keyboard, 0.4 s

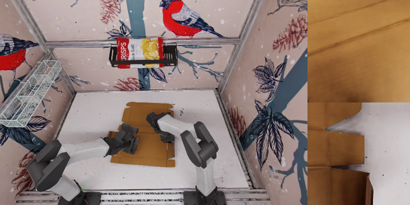R 93 849 415, 40 87 28, 91 -40 -5, 21. L -155 872 392, 26 80 54, 90 -1 -43, 60. Camera 887, -1 76 65, 100 2 0

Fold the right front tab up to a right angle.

R> a4 w1 i2 q2 l15 x1 L> x1
